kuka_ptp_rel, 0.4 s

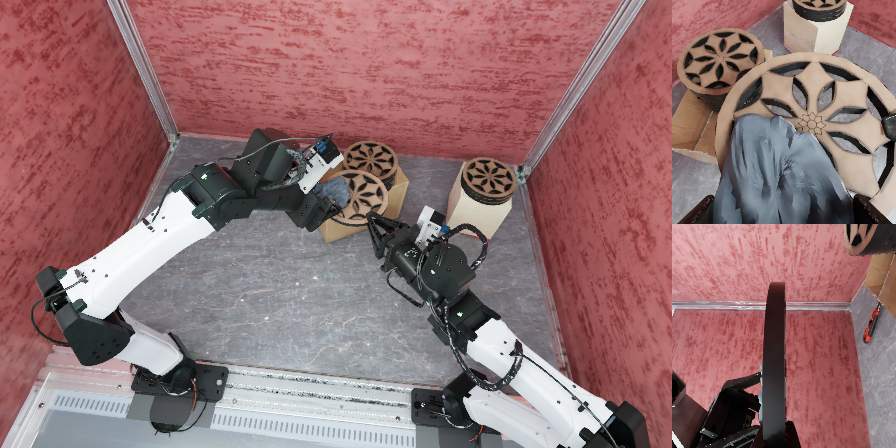R joints 41 52 35 18 0 90, 265 -75 310, 76 65 1, 2 0 -100, 9. L joints -42 83 94 -50 5 4, 290 20 332, 52 -58 -63, -75 -66 -1, 74. Camera -159 -31 904, 56 3 -83, 10 -99 3

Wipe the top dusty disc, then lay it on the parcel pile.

R: PTP_REL {A1 -3.06, A2 4.49, A3 1.00, A4 3.97, A5 -0.57, A6 -0.26}
R: GRIP(0.0)
L: PTP_REL {A1 1.25, A2 -0.83, A3 12.16, A4 -13.22, A5 0.87, A6 0.91}
L: GRIP(32.2)
